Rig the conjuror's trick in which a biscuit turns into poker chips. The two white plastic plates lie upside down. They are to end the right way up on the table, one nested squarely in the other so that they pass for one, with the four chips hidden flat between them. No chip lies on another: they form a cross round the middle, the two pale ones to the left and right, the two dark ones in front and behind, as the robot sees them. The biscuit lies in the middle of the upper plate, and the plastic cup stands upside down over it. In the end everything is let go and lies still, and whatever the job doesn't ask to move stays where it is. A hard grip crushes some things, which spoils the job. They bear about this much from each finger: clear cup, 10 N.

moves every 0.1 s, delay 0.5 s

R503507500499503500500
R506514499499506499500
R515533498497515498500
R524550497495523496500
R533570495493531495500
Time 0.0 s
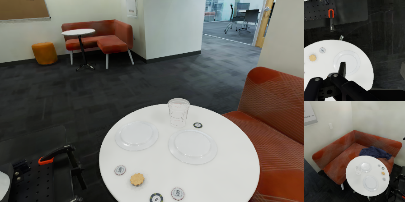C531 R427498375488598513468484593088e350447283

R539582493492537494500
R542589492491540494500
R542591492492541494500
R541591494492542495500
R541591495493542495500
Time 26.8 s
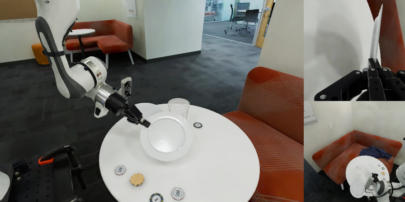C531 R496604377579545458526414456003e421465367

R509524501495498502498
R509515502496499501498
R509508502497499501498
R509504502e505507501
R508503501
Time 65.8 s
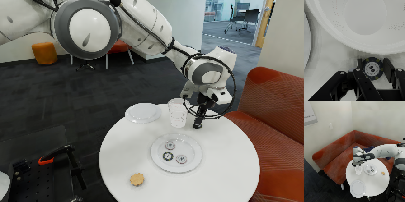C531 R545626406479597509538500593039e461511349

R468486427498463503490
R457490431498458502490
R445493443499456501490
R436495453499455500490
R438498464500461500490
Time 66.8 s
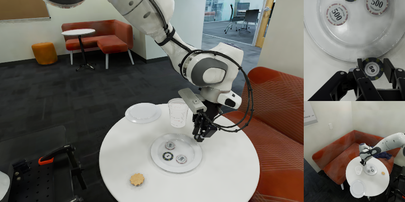C531 R534619375478597494470499596039e460486342

R497509498500496498490
R501505500500497498490
R503502501
R503501502
R503501502
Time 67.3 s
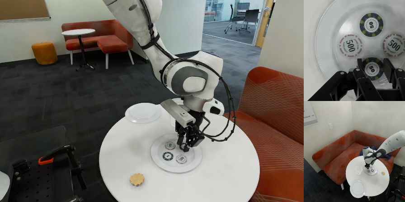C531 R523624369478597490455499589039e457478341

R502501502
R502501501
hold
hold
hold
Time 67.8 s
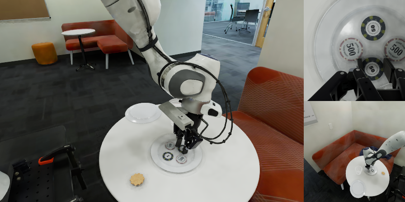C531 R522625369479597490453499588039e457479341

hold
hold
hold
hold
hold
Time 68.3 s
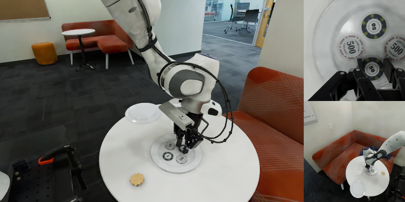C531 R523625369480597490452499588039e457479340

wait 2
R502500501499500500519
R503500502499500500519
R502491502500500500519
R501482502500500500511
R488476507497497497500
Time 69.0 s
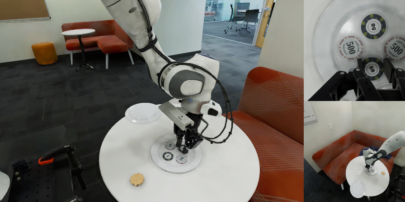C531 R523625369480597490453499588039e457479340

R474471513494495493500
R448471526489490486485
R428472535485486479485
R417475544482482475488
R415477550481481472500
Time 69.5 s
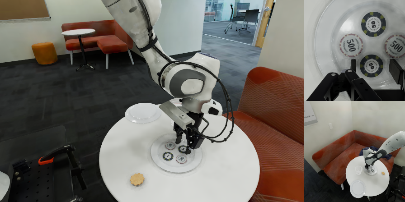C531 R524623370481598490453500588058e455477343

R424480555481481471500
R435484559482481470500
R445487562482480469500
R453490562480481468500
R459492565478481466500
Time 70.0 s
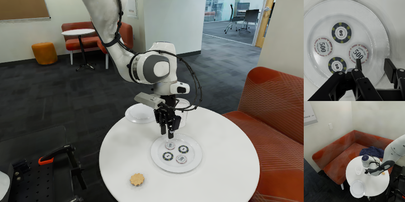C531 R503618387509595471440529575043e436469357

R463493572478481465500
R466495575478481464500
R468496576479481464500
R475503568480484465500
R480509559481486466500
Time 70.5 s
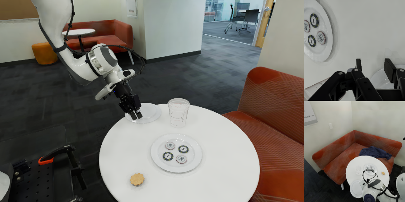C531 R475615412551576460441565548043e401474377

R490519543483491468500
R497526531485494470500
R506529519487497474500
R510529512489499477500
R516520506491500484500e530580487
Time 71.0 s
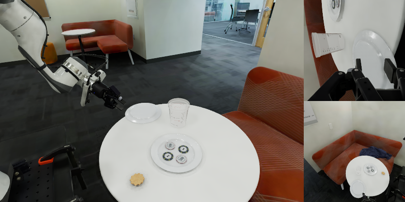C531 R458615437585538463465592516043e377499386

R521512501493501491500e531550491
R525503497495502496500
R527495494497504499500
R517491495498504500500
R508492497498504501500
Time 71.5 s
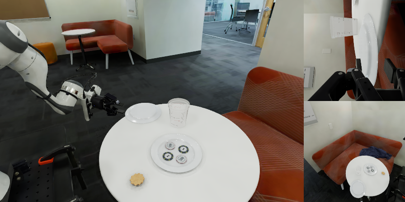C531 R458625443594504466496600503043e375531386

R500493499498503501500
R498494500498503501500
R498494500498503501500
R498494499498503501500
R498494498497503501500
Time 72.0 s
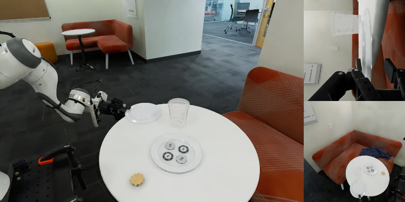C531 R467628441594499466501600500043e381541384

R499495497497503501500
R499497497498502502500
R499499497
R499499498
R499500497
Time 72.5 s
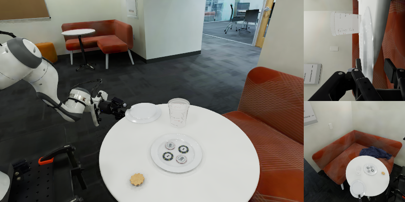C531 R467627442594499466501600500043e382540385

R499500497
R500500497
R500500498
hold
hold
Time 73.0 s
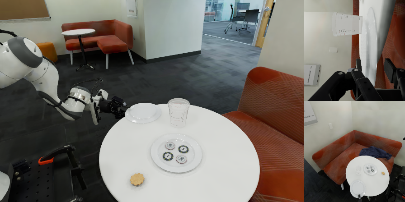C531 R467626442594500465499600499043e382540385

hold
hold
R499501501
hold
hold
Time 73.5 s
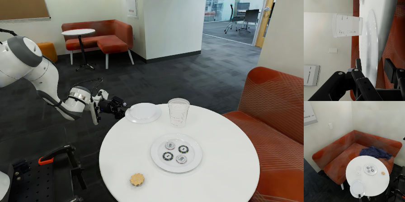C531 R467626441593500464499600498043e382539385

hold
R501501501
hold
hold
hold
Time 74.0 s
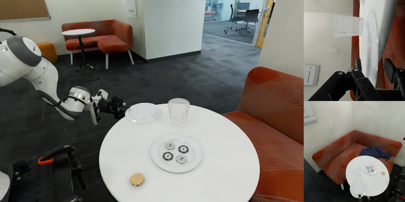C531 R466626441593500464499600498043e382539385

hold
hold
hold
hold
hold
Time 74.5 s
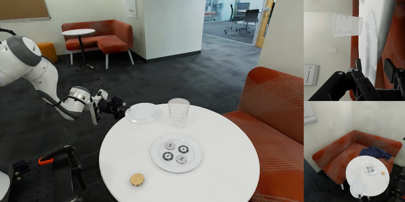C531 R466626441593501464499600498043e382539385

R500500500500500499460
R500500500500500499460
R500500500500500499461
R500500500500500500470
R500500500500500500479
R500500500500500500489e508500501
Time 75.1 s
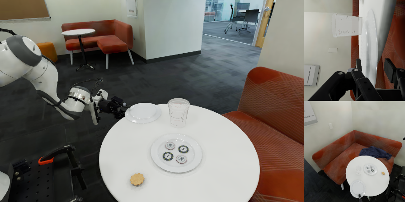C531 R467626441593501464499600499039e382539385

R499485499499501500492e503478507
R499468498499501501492
R498455498492501504492
R496448497486501508493
R493450494471501514495
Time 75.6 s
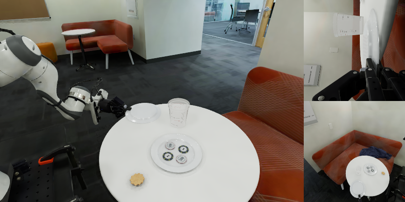C531 R467625442594500465500600499009e381537386

R490455492459500518500
R492461487452498521500
R495465482448497523500
R500471472447496525497
R505474465447495527497
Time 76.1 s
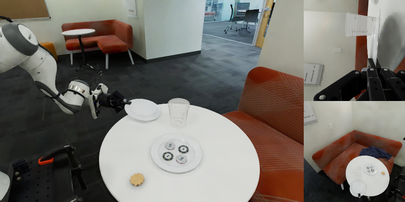C531 R467612442593499463497599489004e380526388

R508477458448495528497
R510479453448495529497
R513482451449494530497
R516483450450493531497e532430482
R521488450451491533497e537432479
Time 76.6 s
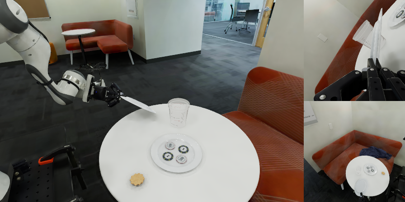C531 R465602435593501463474571435004e380507388

R526491449452489534497
R532495449454487536497
R535497448455486537497
R536498448456486537497
R536499448457485537497
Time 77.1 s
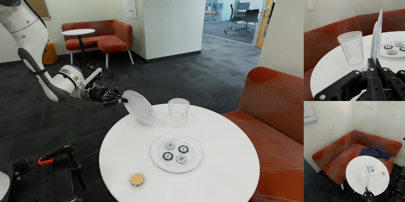C531 R469598417593509464464507407004e385488385

R537499449457485537497
R537499450457484536497
R537500453458484535497
R537501456460484534497
R533507466466486529497
